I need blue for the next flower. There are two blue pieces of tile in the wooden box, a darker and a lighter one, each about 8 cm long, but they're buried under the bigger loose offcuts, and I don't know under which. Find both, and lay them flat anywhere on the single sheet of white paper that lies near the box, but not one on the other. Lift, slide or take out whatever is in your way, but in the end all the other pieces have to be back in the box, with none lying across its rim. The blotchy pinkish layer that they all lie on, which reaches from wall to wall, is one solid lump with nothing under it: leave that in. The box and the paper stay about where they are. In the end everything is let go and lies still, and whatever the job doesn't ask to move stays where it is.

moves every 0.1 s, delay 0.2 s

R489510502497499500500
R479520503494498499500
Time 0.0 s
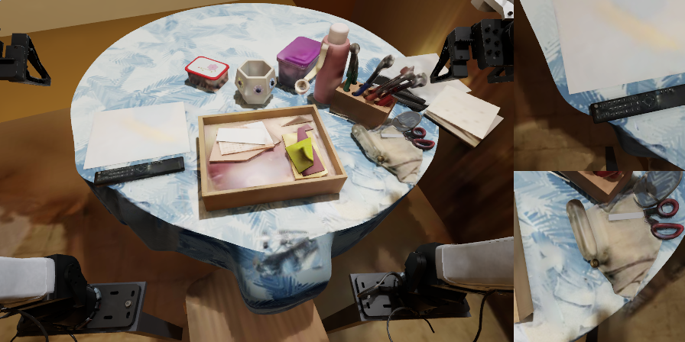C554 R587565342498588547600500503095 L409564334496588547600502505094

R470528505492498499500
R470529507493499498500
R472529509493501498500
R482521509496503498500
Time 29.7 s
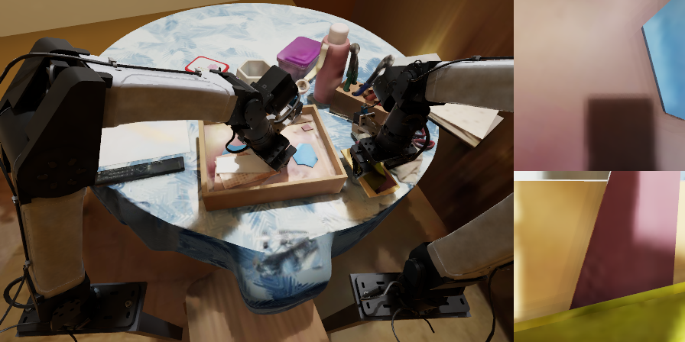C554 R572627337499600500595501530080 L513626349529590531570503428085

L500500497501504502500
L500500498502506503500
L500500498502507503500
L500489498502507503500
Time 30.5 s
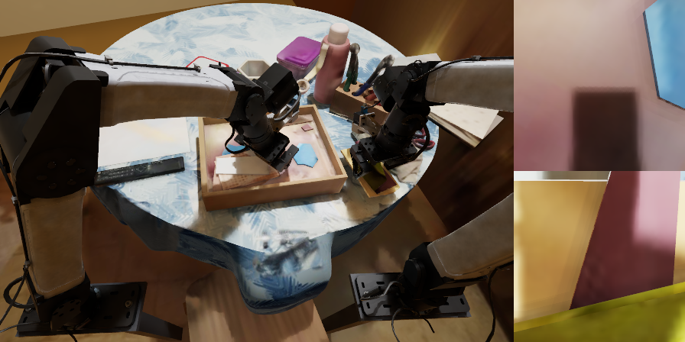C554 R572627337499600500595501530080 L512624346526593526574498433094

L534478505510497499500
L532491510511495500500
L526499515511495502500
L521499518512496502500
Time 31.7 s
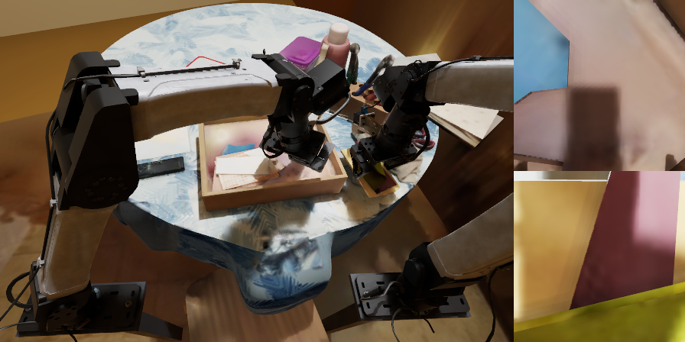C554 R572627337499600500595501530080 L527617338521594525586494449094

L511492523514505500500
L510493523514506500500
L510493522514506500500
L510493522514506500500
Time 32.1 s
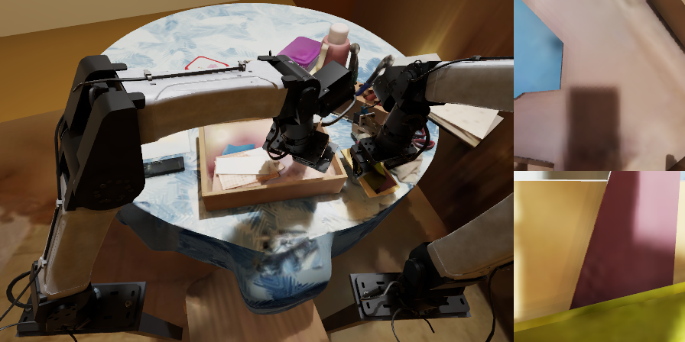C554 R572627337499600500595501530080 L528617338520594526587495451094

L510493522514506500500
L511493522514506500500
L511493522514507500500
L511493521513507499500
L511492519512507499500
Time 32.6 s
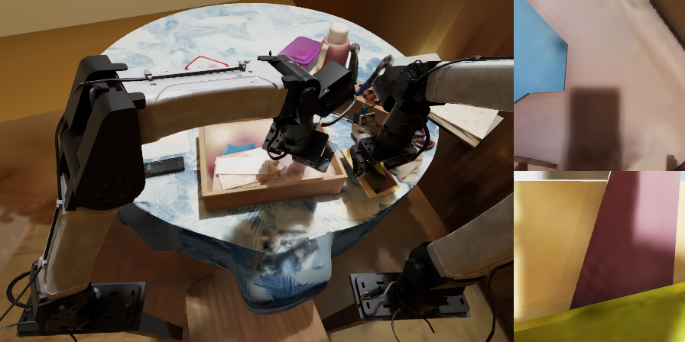C554 R572627337499600500595501530080 L528617338520594527587496452094

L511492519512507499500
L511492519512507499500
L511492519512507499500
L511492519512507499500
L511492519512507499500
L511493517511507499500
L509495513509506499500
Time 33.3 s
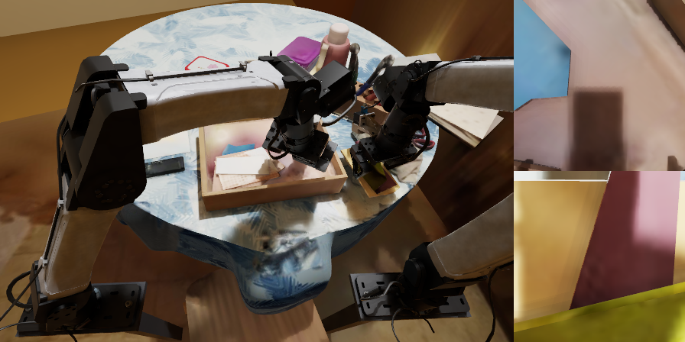C554 R572627337499600500595501530080 L528617339519594529587497451094

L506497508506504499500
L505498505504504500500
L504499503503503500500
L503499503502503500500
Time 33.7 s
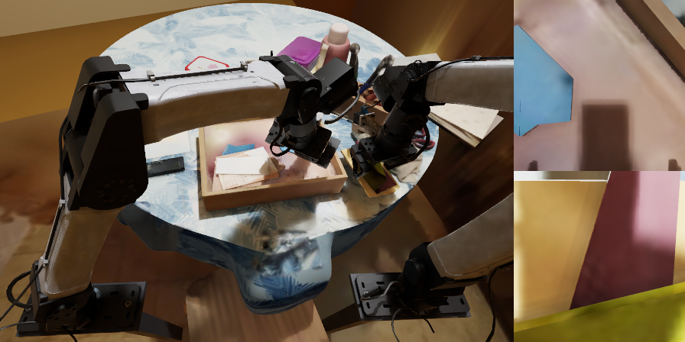C554 R572627337499600500595501530080 L530615342521592535586500449094

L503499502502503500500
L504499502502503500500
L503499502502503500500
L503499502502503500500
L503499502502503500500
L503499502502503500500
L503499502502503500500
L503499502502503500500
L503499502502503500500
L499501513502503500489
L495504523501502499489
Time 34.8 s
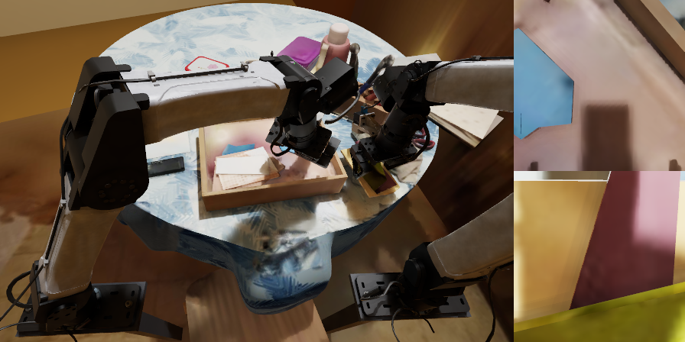C554 R572627337499600500595501530080 L530615343521591535586501448094

L490506534501501499494
L486507539
L486506538
L492503524
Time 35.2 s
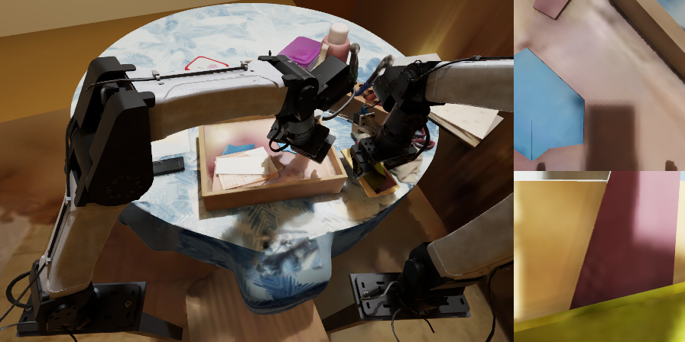C554 R572627337499600500595501530080 L529617348521591537584502446084

L498508512499502498500
L501511506499502498500
L501515505499502498500
L499518503
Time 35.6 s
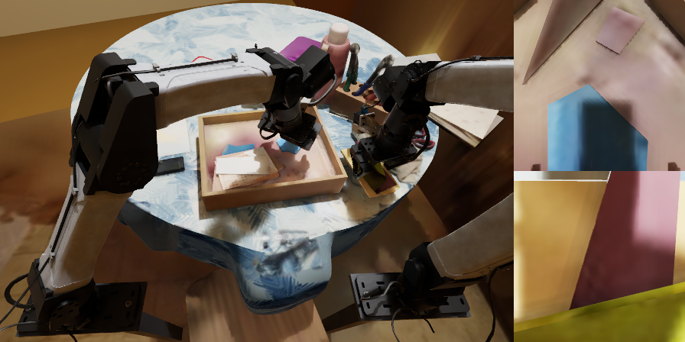C554 R572627337499600500595501530080 L525619357520590538585503448084

L498520500497501500500
L497519500497501500500
L497518500497501500500
L496517499
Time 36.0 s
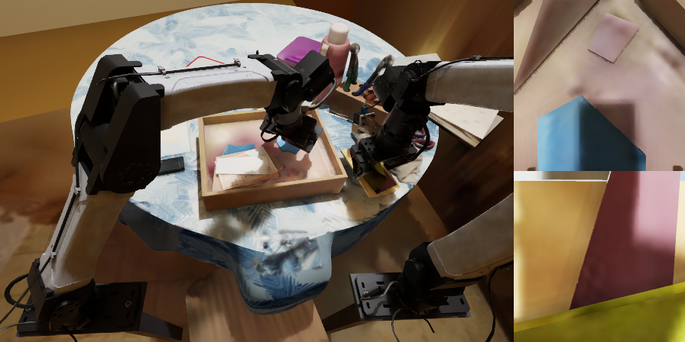C554 R572627337499600500595501530080 L526621358522590538584503446084

L496517499
L496515499
L496513499
L496510500
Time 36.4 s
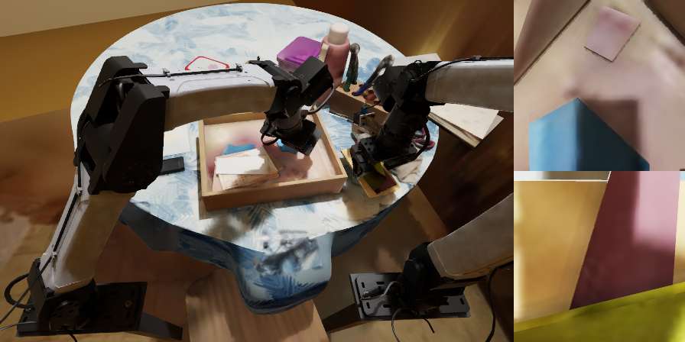C554 R572627337499600500595501530080 L526624358522590538584503446084

L496509499
L495509499497500500500
L495509499497500500500
L495510499497500500500
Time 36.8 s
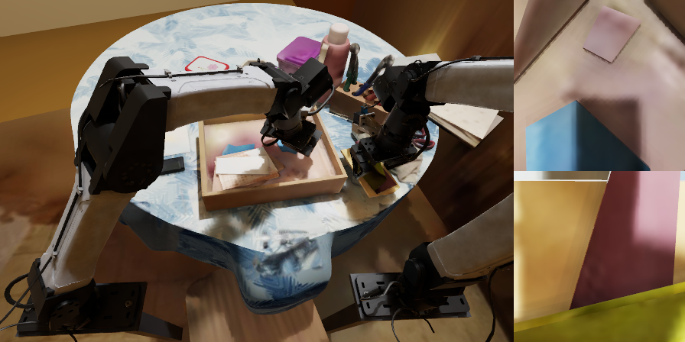C554 R572627337499600500595501530080 L527625358522590538584503446084

L495510498497500500500
L495510498497500500500
L495509498497500500500
L495508499497500500500
L495508499497500500500
L495508499497500500500
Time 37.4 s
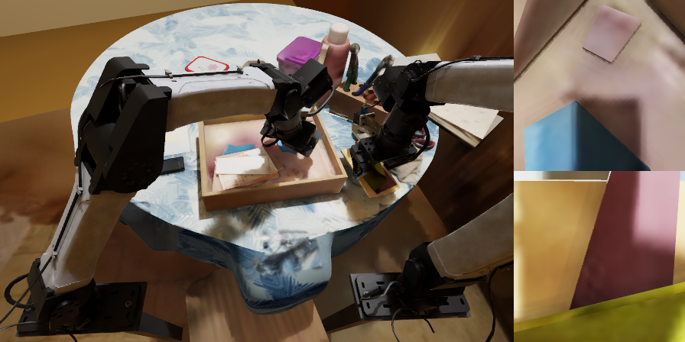C554 R572627337499600500595501530080 L527625358522590538584503446084

L495508498497500500500
L495508499497500500500
L495507499
L496505499
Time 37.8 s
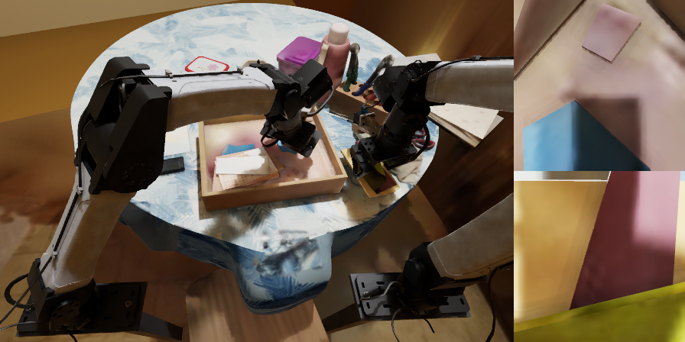C554 R572627337499600500595501530080 L527626358522590538584502446084

L496505499
L496505499
L496505499
L496505499
L497504500
L496504499
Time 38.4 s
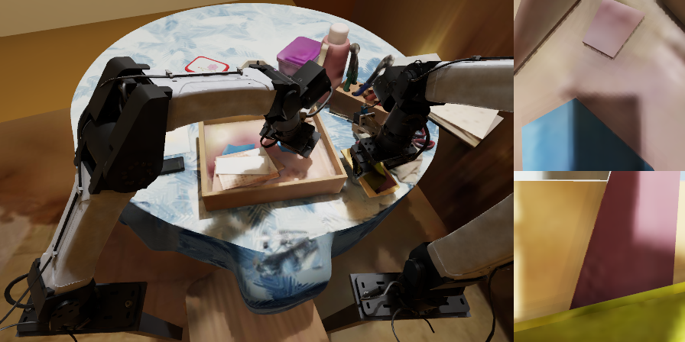C554 R572627337499600500595501530080 L526626358522590537584502446084

L496504498
L496504498
L496504498
L496500498498499501460
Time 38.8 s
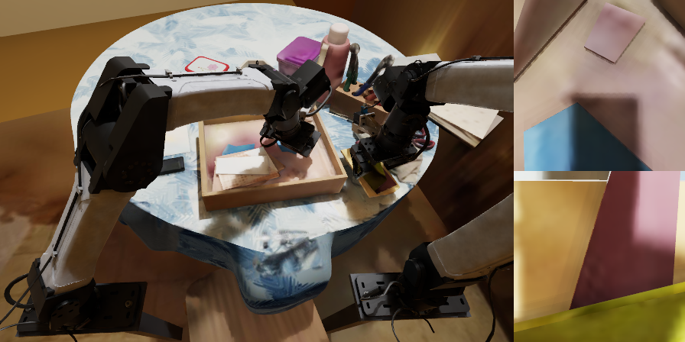C554 R572627337499600500595501530080 L526626358523590538584501446084

L496497498498499501460
L496497497498499501460
L497497496498500501460
L497497496498500501460
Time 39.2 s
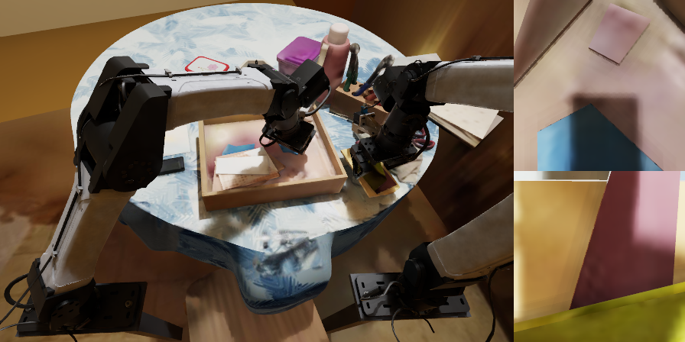C554 R572627337499600500595501530080 L526626359523590538584501446063

L497497496498500501460
L497497496
L497497496
L497497497
L497497497
L497497496
L497497496
L497497497
L497497497
L497497497
L497483496
L497470496
R500487500 L487453500
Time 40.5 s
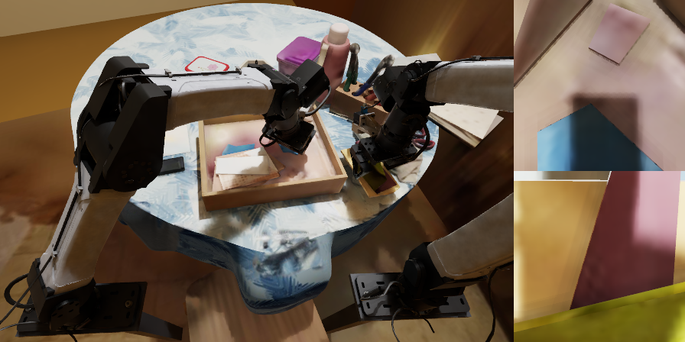C554 R572627337499600500595501530080 L526626358523590537584501446063

R500473500 L478442505501498499490
R497464501 L464452508
R495460502 L457458509503498498490
R493463498 L456467509504498497490
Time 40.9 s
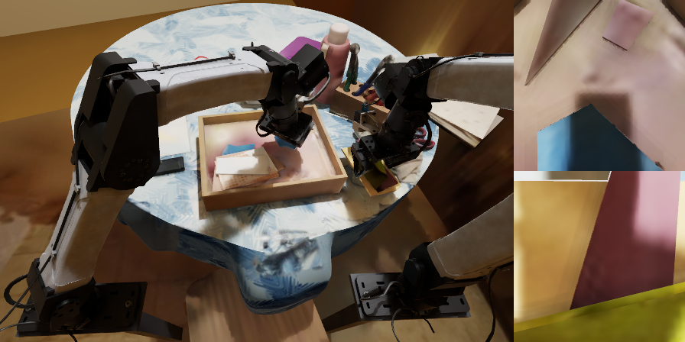C554 R572625337499600500595501530080 L523620358520592534584501446063

R494476495 L472477505503500498490
R484484496497502500490 L477483507504501497490
R475488499497503500490 L475485509505501497490
R467488504498504500490 L466484508505500496490
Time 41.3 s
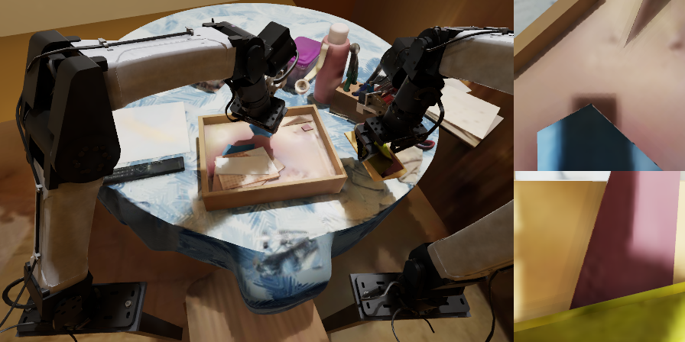C554 R570614339499600503595500530080 L507613361517593533587502450063

R476492505499504500490 L475478512507500495490
R476498505498505499490 L476476514508500494490
R473502504497505499490 L476478513508501495490
R465502507497505499490 L469482511506501496490
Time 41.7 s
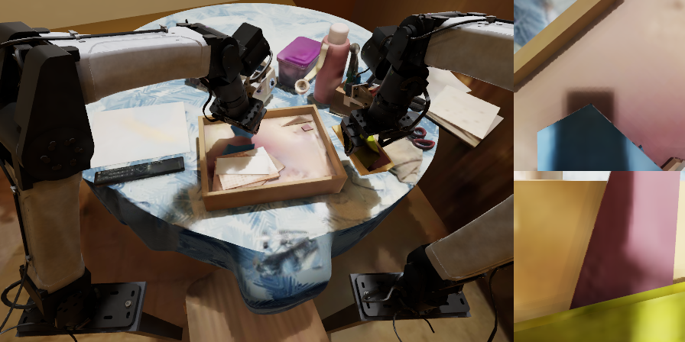C554 R562610341498600503596500529080 L495614362516594532587502452063

R474501506498504500490 L478481511506500496490
R474501508499506500490 L476481513507500496490
R472501508499506500490 L474482512507501496490
R464501510499505500490 L467483511506501496490
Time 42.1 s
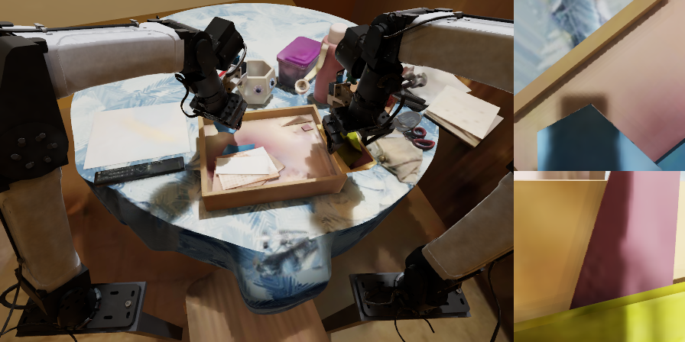C554 R553610342499600502596501528080 L484614364516593532588501453063

R472502507499504500490 L476482511507501496490
R474504506499505500490 L476482512507501497490
R474505506498505500490 L475483511507502497490
R468507509498505500490 L468484511507501497490
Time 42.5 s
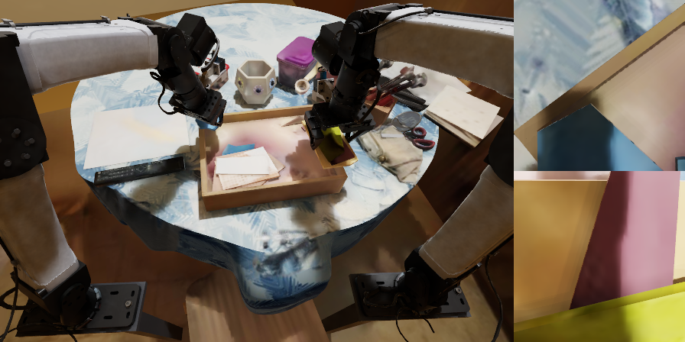C554 R544610344499600502597501525080 L473614366515593532590501455063

R474506506499503500490 L475484510507501497490
R484512503499503500490 L475486511507501497490
R491518502499503500490 L475490512507502497490
R491525502499503499490 L469494511507502497490
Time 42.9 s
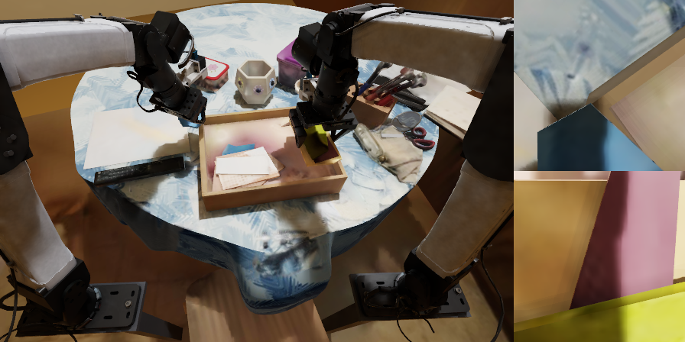C554 R536611346499600502597501522080 L462614368515593533590500457063

R492524500 L477492510507501498490
R494526499 L479496511508501498490
R496525500 L482501513508502498490
R498528500 L477509513508502498490
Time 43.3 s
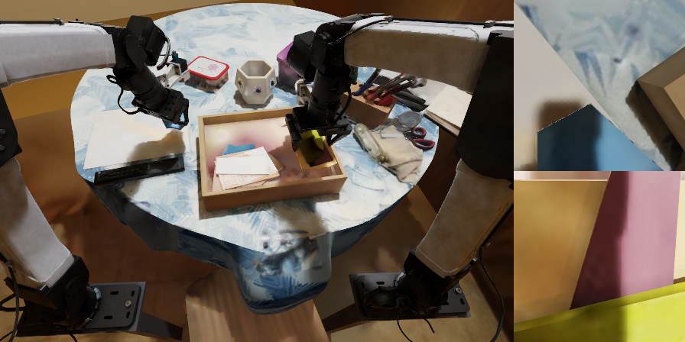C554 R535615346499600501598501520080 L451617369515594532591500459063

R498523500 L482503513507501498490
R497522501 L482508514507501498490
R497521501 L486511514507502498490
R497522500 L486518512506502498490
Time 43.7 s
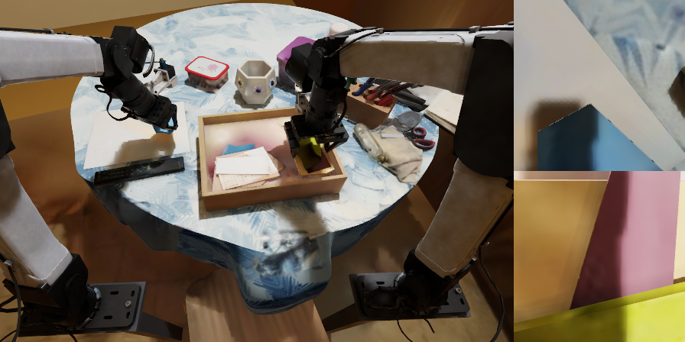C554 R535621346499600501598501520080 L443622370515593534591500460063

R498520499 L488516511505502499490
R498515499 L493514511505502499490
R498510499 L498511511505502499490
R499509498 L499511510505502499490
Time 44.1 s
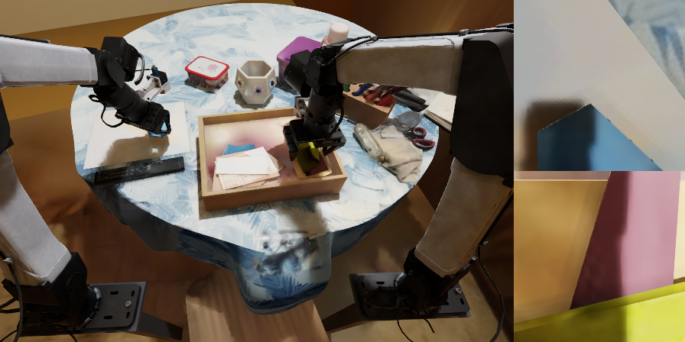C554 R534624347499600502598501520080 L437627371516592535591500460063

R499509497 L499509509504502499490
R499509497 L500508508504501499490
R499509497 L502506507504501499490
R499509497 L503507506504501499490
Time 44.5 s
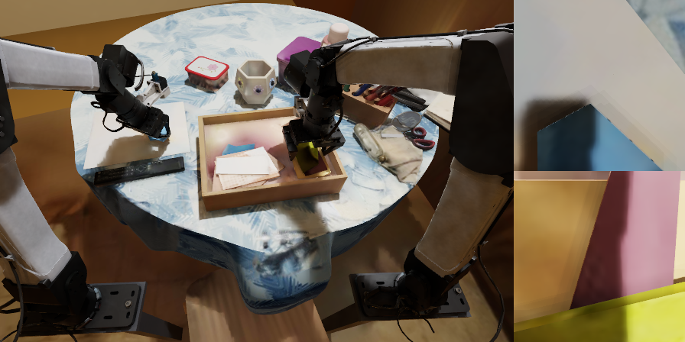C554 R534624347498600502598501520080 L436631372516592535591500459063

R499509497 L503508506504501499490
R500509497 L503509506504501499490
R499509497 L503507507503501499490
R500508497 L503503507503501499490
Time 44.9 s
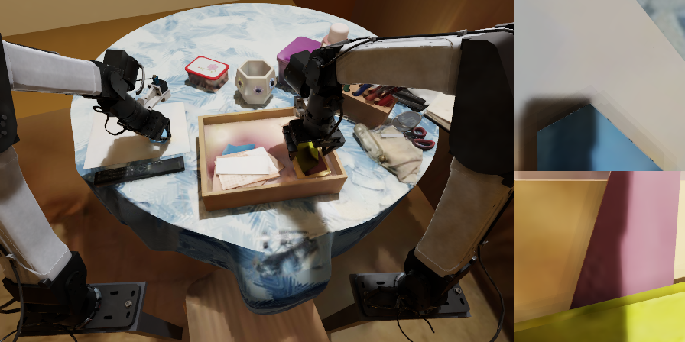C554 R534625347498600502598501520080 L436634372516592536591500459063

R499507497 L503500507504501499490
R500506497 L503499507504501499490
R500506497 L503499506503501499490
R500506497 L503500505503501499490
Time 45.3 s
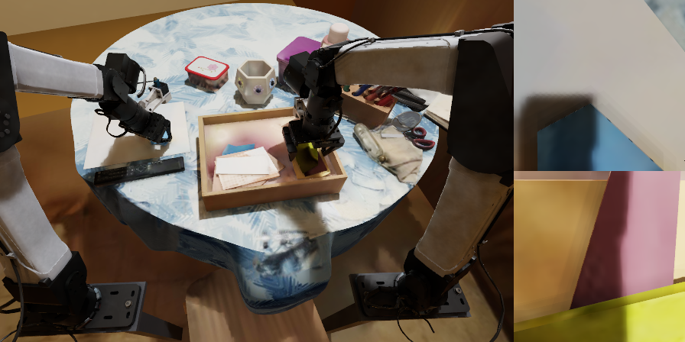C554 R534625347498600502598501519080 L436635373516592536591500459063

R500506497 L503499505
R500506497 L503500505
R500506497 L503500505
R500504498 L502500505
L502500504
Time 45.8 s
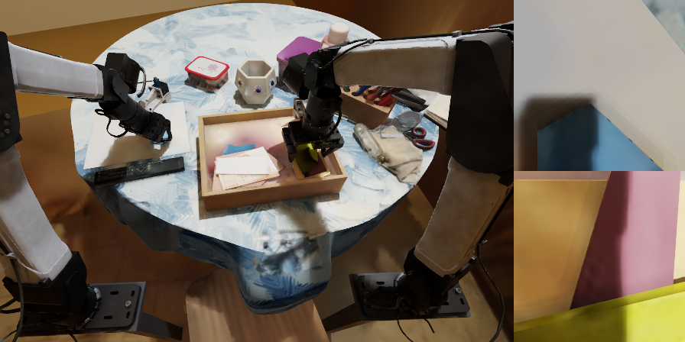C554 R534626347499600501598501520080 L436635373516592537591501459063

L503500504
L503500504
L502499504
L502499504
R500500501500500500514 L502499504502501499533
R500500501500500500508 L502499505502501499533
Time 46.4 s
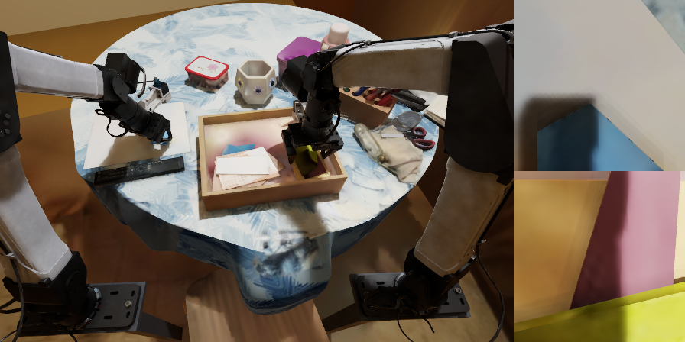C554 R534627346499600500598500520080 L436635373516592537591501458063

R500500501500500500507 L502499505502501499528
L502499505
L502499505
L502499505
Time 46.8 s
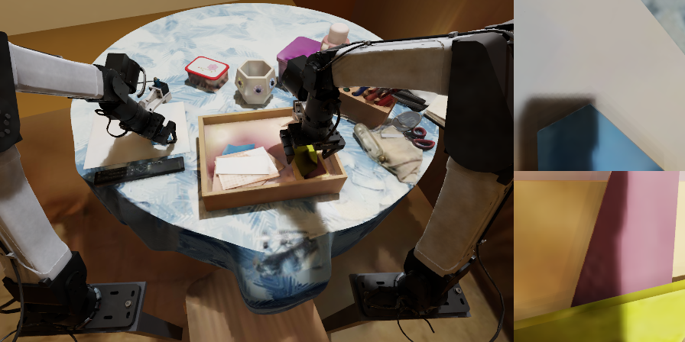C554 R534627346499600500598501520088 L436636373516592537591501458094

L502499505
R500488500 L503484504
R500475500 L504470504
R502461500 L514450500500497499500
R506453498 L523433497499494499500
R522452491502501500500 L536431489495488498500
R536452485504501500500 L548439479490483499500
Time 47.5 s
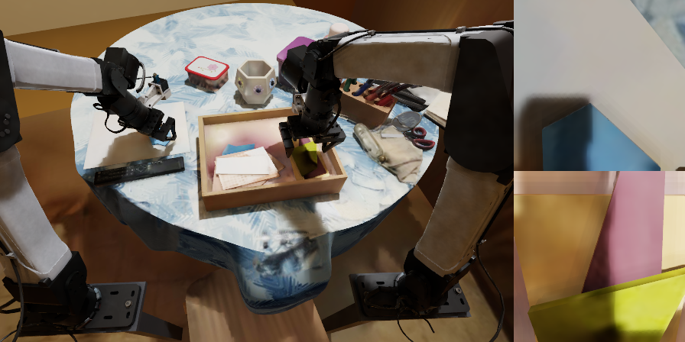C554 R533621348499600501598501520088 L437631373517592535591499459094

R546456482505501500500 L546460472486480499500
R549465482505501500500 L538475469484478501500
R546476482504500499500 L528485471484478502500
R544480483504499499500 L526492475485478503500
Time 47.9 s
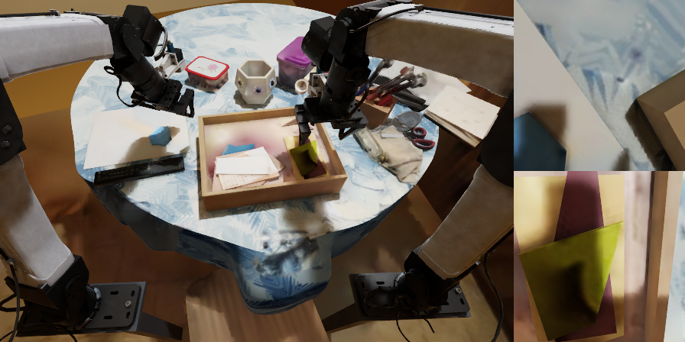C554 R541607346497600507599502516088 L454612372517593532594494467094

R543479484505499499500 L528497476486478503500
R541478485505499499500 L530499476487479504500
R541477485506498500500 L532499477488479504500
R541479484505498500500 L532499478488479505500
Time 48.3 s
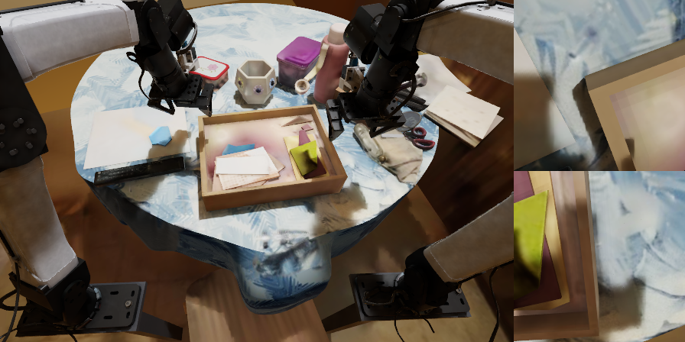C554 R555601342498599511599501513088 L465609366512597522598491485094

R540480483505498500500 L530500479489479505500
R532483484504497500500 L529504478489479506500
R524487486503496501500 L525507478490480506500
R517490488502496501500 L521507480491482506500
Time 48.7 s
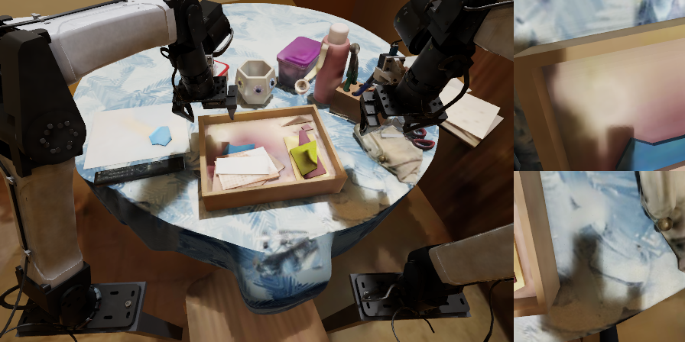C554 R568594340499598518600500510088 L478609362509599514600491501094

R513492489502496502500 L517506482492484506500
R506494491502496502500 L508502488495488506500
R502495493501497502500 L506502489496490505500
R498497494501497502500 L504502489496492505500
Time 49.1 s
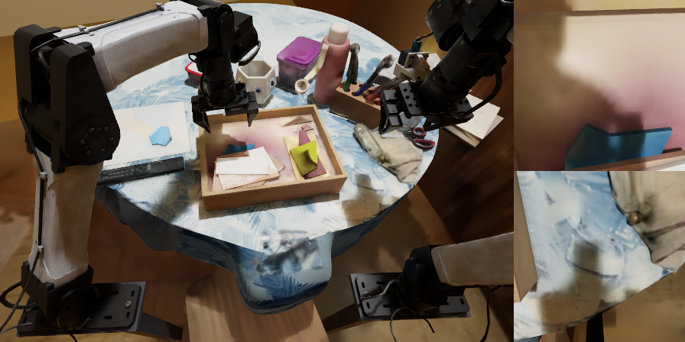C554 R575591338500598520599498510088 L488612358505600507599494516094

R498498494501498502500 L506503490497493505500
R498498495501498502500 L507503490497494505500
R498498495501498502500 L506503490497495505500
R498498495501498502500 L505502490497495505500
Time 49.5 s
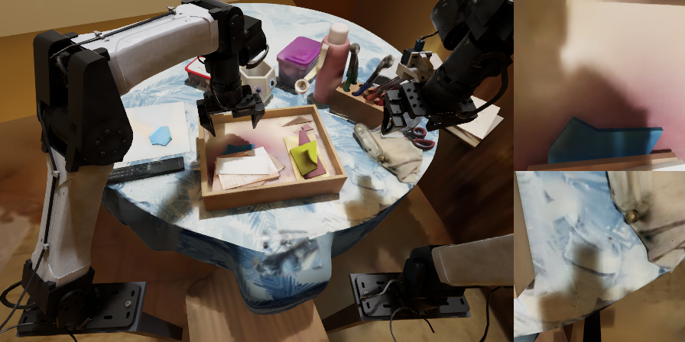C554 R576591337500598520599498511088 L490613357504600504597495523094

R498498495501498502500 L504502490497495505500
R498498495501498502500 L504503490497495504500
R499498496 L502501491498496504500
R499498497 L500500492499497504500
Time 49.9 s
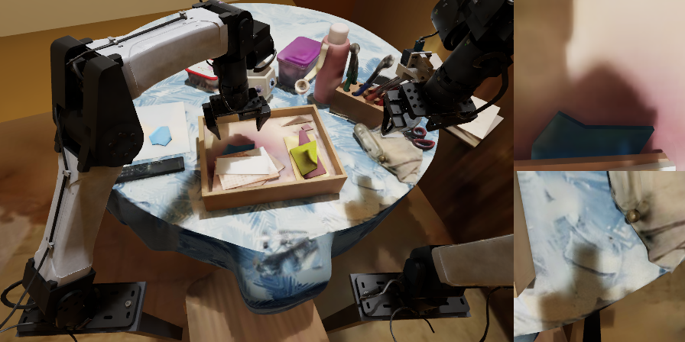C554 R575591337499598520599498512088 L493615356503600502596497526094

L499499493499498504500
L499498494499499503500
L498498494499499503500
L498499494499499503500
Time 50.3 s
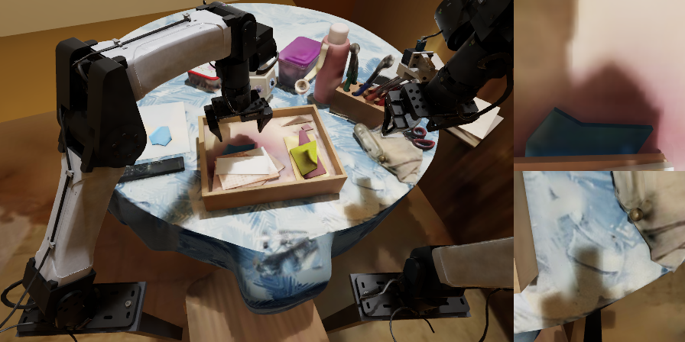C554 R575590336498598521599499513088 L493615356502600501596498528094

L498499494499499504500
L498499494499499504500
L498499494499499503500
L498499494499499503500
L498499494499499503500
L498499494499499503500
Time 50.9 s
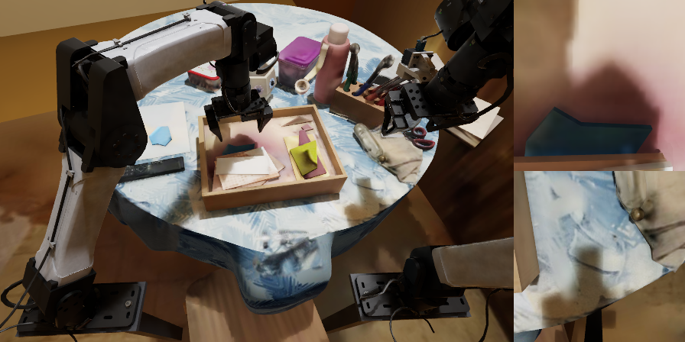C554 R575590336497598521599500513088 L493615356502600501596498529094

L498499494499499503500
L497506493499500503500
L496511493499501503500
L495515494500501503500
L497510498
L500504502503501500500
L501499503504501499500
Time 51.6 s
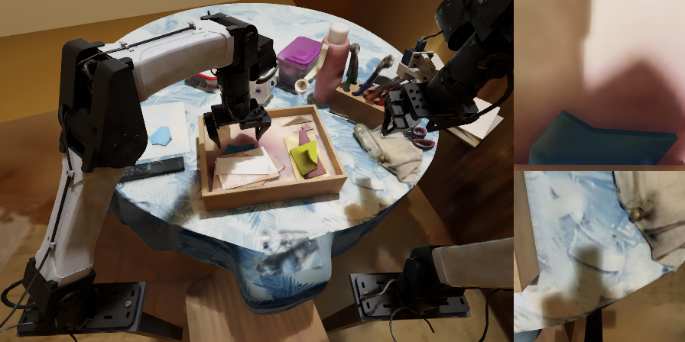C554 R575590336497598521599500513088 L492621353499600497596502529094

L500500502504501500500
L499502501503501500500
L499501501504501500500
L499498502504501500500
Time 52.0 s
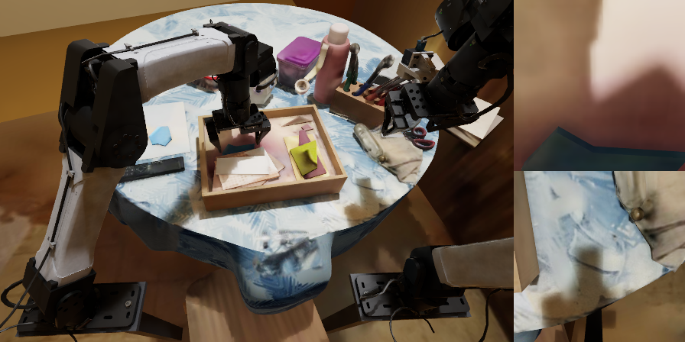C554 R575590336497598521599500513088 L492624353499600497596502529094

L499495502504501500500
L500491502504501499500
L500490502504501500500
L499490501504501500500
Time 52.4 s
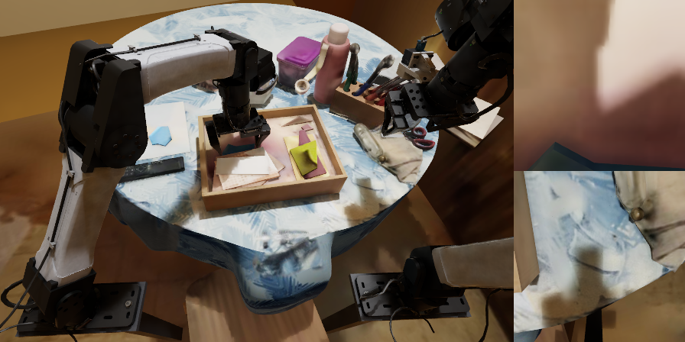C554 R575590336497598521599500513088 L492626353499600497596502529094

L499490501503501500500
L499490500503501500500
L498490500503501500500
L498490500503501500500
L499490500503501500500
L499490500503501500500
L498490500503501500500
L498490500503501500500
L498490500503501500500
L499493501503501500500
L499496501503501500500
L500498502503501500500
L499500502503501500500
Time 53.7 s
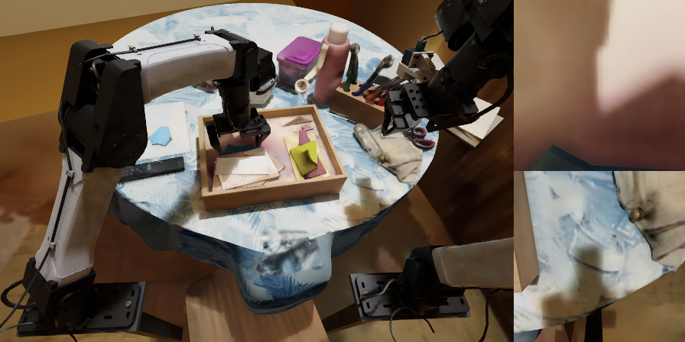C554 R575590336497598521599500513088 L492626353499600497596502529094

L499502502503501500500
L499502501503501500500
L499502502
L499502501
